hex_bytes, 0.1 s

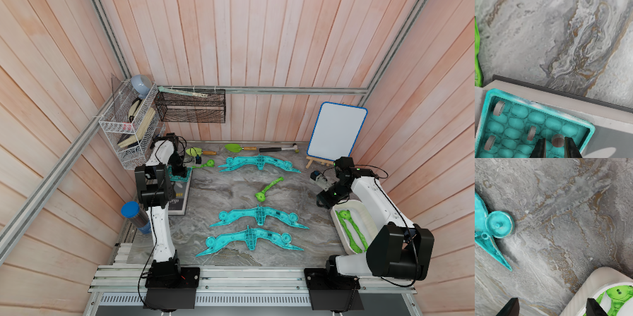R 375 742 394, -11 98 16, 82 0 57, 50. L -264 814 580, 16 99 5, 28 0 -96, 14. Camera 886, 1 76 65, 100 -1 0

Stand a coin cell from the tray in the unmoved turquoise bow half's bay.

80080080080080080076C800800800800800800D9D
